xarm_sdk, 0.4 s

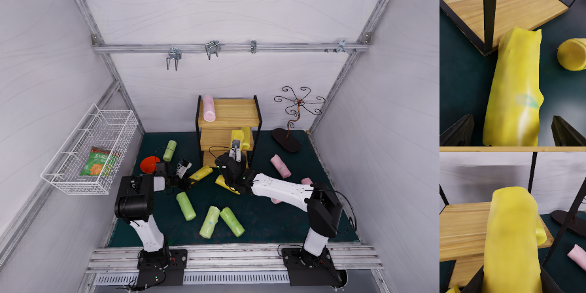R 386 -14 247, 95 -15 -26, -16 -99 -2, 47. L 374 216 39, 46 -68 -58, -70 -67 23, 79. Camera -133 60 892, 65 0 -76, -1 -100 -1
right.set_servo_cartesian([386.2, -14.0, 247.0, -176.5, -74.9, -12.4])
right.set_gripper_position(436)
left.set_servo_cartesian([374.1, 215.7, 39.0, 158.1, -51.5, -28.9])
left.set_gripper_position(726)

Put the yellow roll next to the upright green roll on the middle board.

right.set_servo_cartesian([460.4, -10.2, 228.8, -181.0, -74.5, -5.4])
right.set_gripper_position(31)
left.set_servo_cartesian([383.5, 208.3, 31.0, 159.5, -52.1, -28.7])
left.set_gripper_position(363)
